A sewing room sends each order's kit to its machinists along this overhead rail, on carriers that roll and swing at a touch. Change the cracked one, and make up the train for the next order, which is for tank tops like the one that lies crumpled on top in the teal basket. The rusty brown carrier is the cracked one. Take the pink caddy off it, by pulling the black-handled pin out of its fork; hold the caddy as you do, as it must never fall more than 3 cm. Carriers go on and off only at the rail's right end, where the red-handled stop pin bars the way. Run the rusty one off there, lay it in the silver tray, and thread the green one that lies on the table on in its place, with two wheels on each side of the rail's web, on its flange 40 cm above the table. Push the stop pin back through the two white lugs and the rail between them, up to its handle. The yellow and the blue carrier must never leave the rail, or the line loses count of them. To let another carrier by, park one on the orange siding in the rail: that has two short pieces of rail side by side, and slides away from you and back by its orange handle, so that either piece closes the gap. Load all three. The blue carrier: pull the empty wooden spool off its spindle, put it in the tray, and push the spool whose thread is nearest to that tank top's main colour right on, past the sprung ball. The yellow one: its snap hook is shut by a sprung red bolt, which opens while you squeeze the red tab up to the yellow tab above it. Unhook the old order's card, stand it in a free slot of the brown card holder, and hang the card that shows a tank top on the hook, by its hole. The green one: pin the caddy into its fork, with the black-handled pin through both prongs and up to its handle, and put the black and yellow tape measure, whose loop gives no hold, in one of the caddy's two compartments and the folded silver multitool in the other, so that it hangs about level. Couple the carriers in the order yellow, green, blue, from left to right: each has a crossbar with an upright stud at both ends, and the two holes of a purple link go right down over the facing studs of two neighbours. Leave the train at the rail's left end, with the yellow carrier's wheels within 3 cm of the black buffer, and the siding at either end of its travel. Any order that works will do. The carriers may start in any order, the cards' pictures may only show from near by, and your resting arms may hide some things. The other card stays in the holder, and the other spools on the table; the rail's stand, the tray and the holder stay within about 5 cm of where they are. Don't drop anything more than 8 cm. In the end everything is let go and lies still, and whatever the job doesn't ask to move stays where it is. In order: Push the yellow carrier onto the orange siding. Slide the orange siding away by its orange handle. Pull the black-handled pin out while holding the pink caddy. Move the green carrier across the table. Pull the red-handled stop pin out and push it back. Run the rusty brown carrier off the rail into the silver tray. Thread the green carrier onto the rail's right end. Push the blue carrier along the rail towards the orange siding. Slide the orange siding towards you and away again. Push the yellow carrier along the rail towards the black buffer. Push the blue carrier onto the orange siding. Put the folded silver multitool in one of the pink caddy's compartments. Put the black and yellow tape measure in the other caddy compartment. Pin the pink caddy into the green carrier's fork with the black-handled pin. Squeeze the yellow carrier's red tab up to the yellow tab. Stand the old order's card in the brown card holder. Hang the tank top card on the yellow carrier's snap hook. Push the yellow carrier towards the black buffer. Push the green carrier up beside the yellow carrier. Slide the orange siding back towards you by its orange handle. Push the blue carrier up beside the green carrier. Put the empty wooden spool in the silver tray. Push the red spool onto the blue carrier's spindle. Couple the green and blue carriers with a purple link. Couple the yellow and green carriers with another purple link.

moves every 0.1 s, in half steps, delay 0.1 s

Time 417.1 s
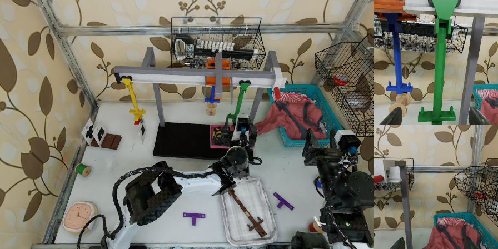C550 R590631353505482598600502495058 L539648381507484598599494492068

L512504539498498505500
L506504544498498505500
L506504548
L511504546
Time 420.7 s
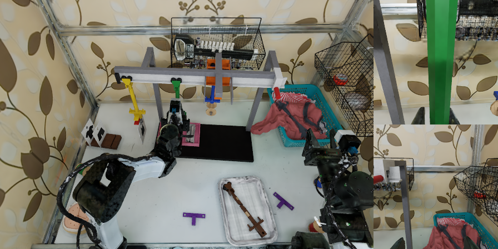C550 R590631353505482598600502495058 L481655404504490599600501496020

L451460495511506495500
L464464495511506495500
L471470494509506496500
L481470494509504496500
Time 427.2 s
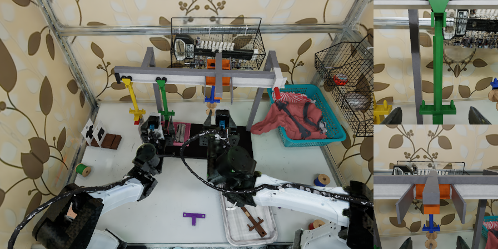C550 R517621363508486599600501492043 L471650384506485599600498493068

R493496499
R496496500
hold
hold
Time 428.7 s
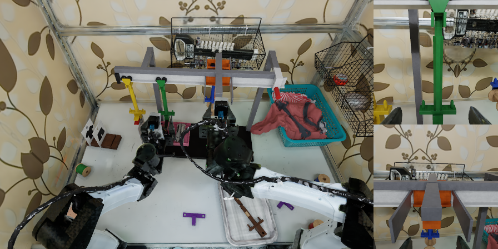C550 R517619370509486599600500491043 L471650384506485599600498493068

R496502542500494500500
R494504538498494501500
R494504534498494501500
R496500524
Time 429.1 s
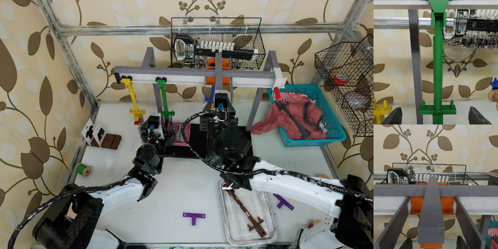C550 R518619376509486599600500491043 L471650384506485599600498493068

R500500518500498500500
R499502512
R498504510
R500504509
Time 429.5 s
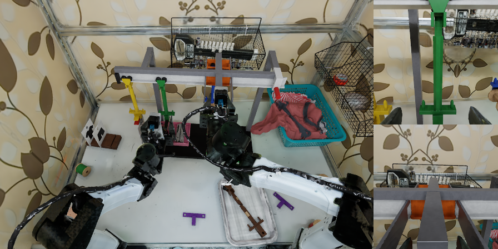C550 R517619377508486599600500492043 L471650384506485599600498493068

R501502506
R501502506
R501502506
R500502504
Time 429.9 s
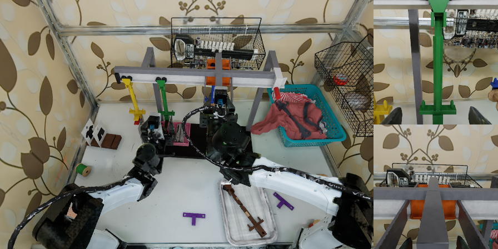C550 R518619378508486599600500492043 L471650384506485599600498493068

hold
hold
hold
hold
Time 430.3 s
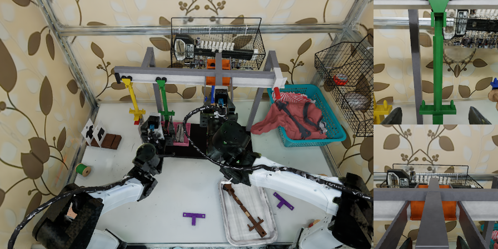C550 R518619378508486599600501492043 L471650384506485599600498493068

R500502500500500500474
R500502500500500500474
R500502500500500500487
hold
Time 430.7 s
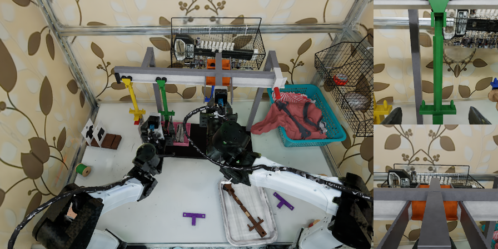C550 R517619378507486599600501493022 L471650384506485599600498493068

R502502499500500500495
R502502499500500500495
R502502499500500500506
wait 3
R503504492499502498500
R504508485
R503508474
R504506467
R503506456
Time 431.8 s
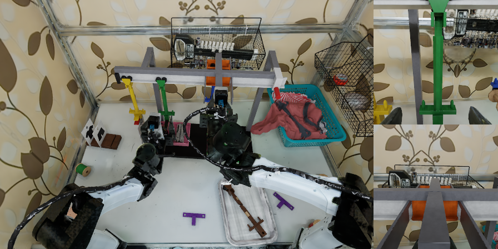C550 R517619377507485599600501494023 L471650384506485599600498493068

R502508450
R503508447
R503508447
R503508447495504498500
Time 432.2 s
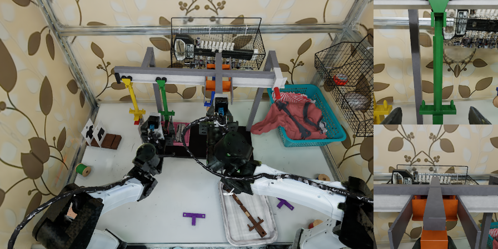C550 R517619370506485599600501494022 L471650384506485599600498493068

R503508447495504498500
R503508447495504498500
R502508445
R503508452
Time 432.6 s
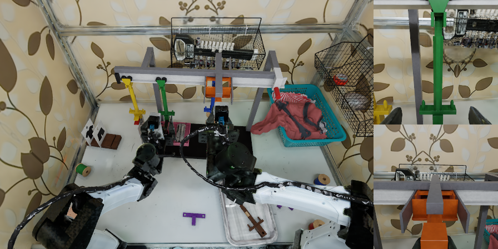C550 R516619362506485599600501494023 L471650384506485599600498493068

R504508458
R505508469
R506508475
R501504484
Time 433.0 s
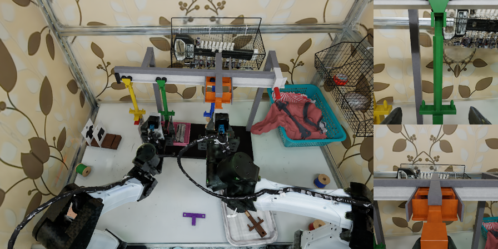C550 R516619358507485599600501494022 L471650384506485599600498493068

R497500490497500499500
R498502492
R499502494
R501502493
R501502493
R501502493
R501502493
R499502494
R499502494
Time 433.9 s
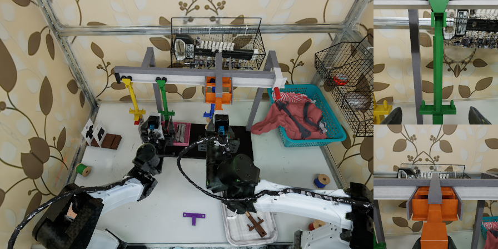C550 R516619357506485599600501494022 L471650384506485599600498493068

R498500496
hold
hold
hold
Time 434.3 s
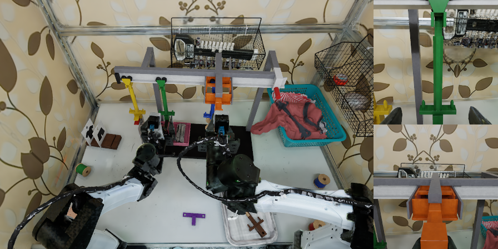C550 R516619357506486599600501494022 L471650384506485599600498493068

hold
hold
R500500500
R500500500501500497521
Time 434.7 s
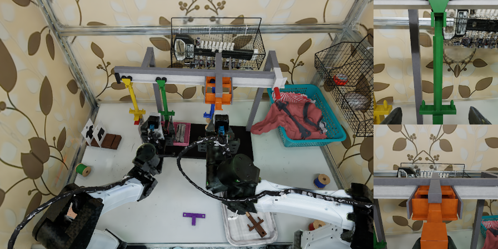C550 R516619357507486599600501493023 L471650384506485599600498493068

R500500500502500499521
R499498503502500499513
R503496507
R503496507
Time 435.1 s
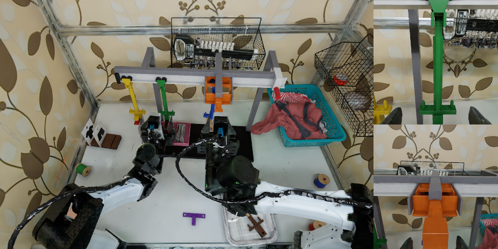C550 R515619356507487599600500493042 L471650384506485599600498493068

R501496506
R501498506
R498498505
R495500503
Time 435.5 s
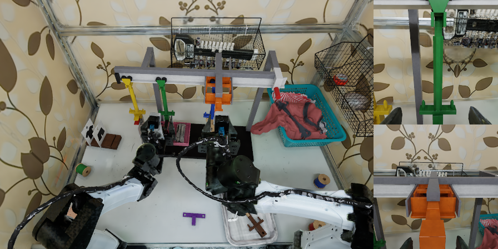C550 R516619356508487599600501492042 L471650384506485599600498493068

R494502501
R496502500
hold
hold
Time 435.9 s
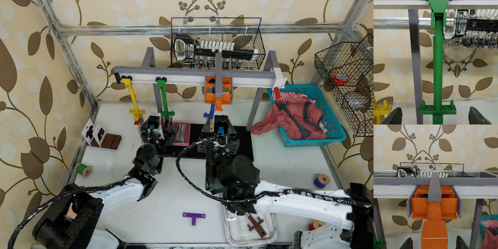C550 R516619357507486599600501493042 L471650384506485599600498493068

hold
R500502496
R499502494
R497506486
R497510479
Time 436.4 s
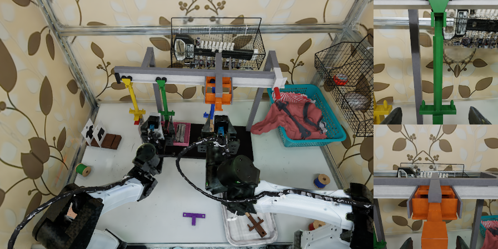C550 R516618356507486599600501493042 L471650384506485599600498493068

R496514469 L515502499498500501500
R497514462 L528502498
R511508459 L561504497494500501500
R523502460 L585508496490498503500
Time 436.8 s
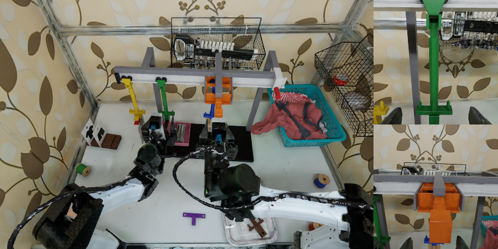C550 R514620351505485599600500495042 L475648383508484598600497492068

R541498465499500498500 L609520500484496503500
R554494469499498494500 L618532500480494505500
R583490479502496495500 L612536501481492507500
R601482489505496497500 L600538500481490507500
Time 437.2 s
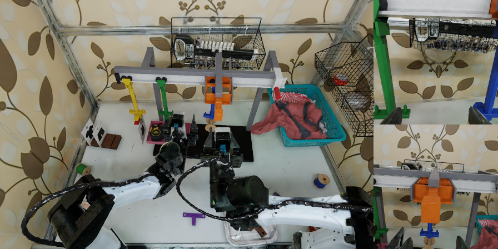C550 R520621347504485599600496496042 L496647382511489599599496488068

R613490507508494498500 L585536501481490507500
R612500525513492498500 L576534501483490506500
R614514538513488498500 L561532502486490507500
R612522543512484497500 L553536503486492507500
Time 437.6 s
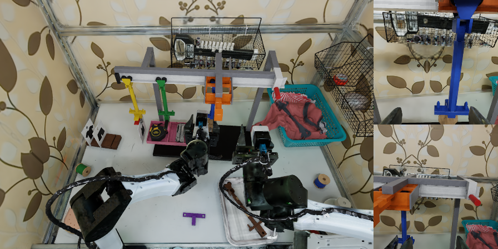C550 R543619350505478597600497494042 L510647381509494599599495490068

R614530538506482499500 L537538502488494508500
R613538532501480502500 L526536503490494507500
R609550518492480502500 L525536501492500511500
R605560509486482503500 L526534498493502512500
